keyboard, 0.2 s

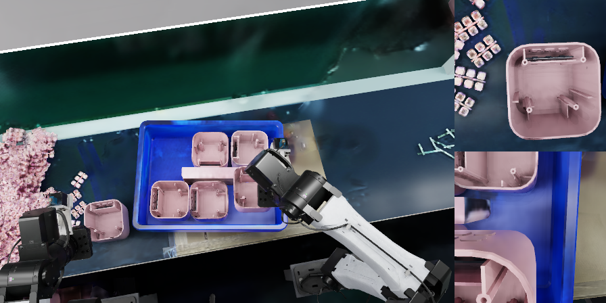R 111 868 196, -7 95 30, 100 7 2, 3. L -343 894 92, 0 92 40, 99 -6 13, 26. Camera 1051, 0 95 31, 100 0 0

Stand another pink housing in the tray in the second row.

R> a2 f3 s2 x3 L> a5 s1
